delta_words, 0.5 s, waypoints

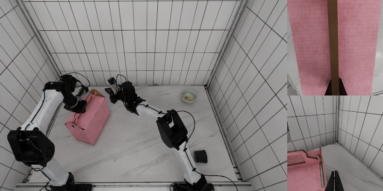R -226 659 616, -85 13 51, 51 -1 86, 0. L -346 689 487, 8 97 22, 96 -1 -28, 6. Camera 898, -1 75 66, 100 1 0

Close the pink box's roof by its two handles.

R right 3 down 10 away 5 tipnear 1 ccw 1 tipright 1 L left 2 away 2 tipleft 1 close 5
